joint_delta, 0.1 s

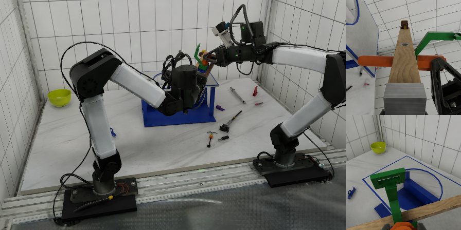R joints 24 57 52 -10 -20 -4, 298 -111 312, 69 68 -25, 70 -72 -3, 23. L joints -75 84 42 42 -46 -75, 220 -57 263, 87 -49 0, -13 -22 97, 24. Camera -759 259 685, 85 -19 -49, -22 -98 0

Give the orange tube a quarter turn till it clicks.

R576491499487676602477 L501499499500504500476
